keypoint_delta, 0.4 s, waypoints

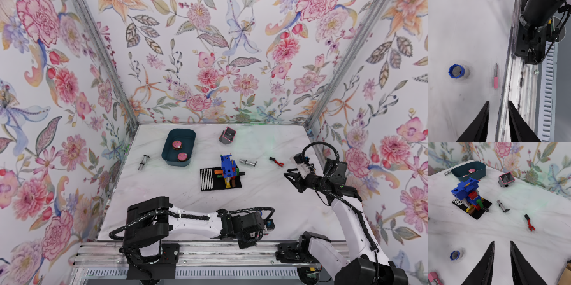R 327 694 396, -52 57 64, 78 0 63, 25. L 165 814 180, 54 84 7, 16 -2 -99, 31. Camera 882, 1 77 63, 100 -1 0

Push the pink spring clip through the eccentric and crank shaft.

R500499500497502497504502503 L497500501495502506496501497
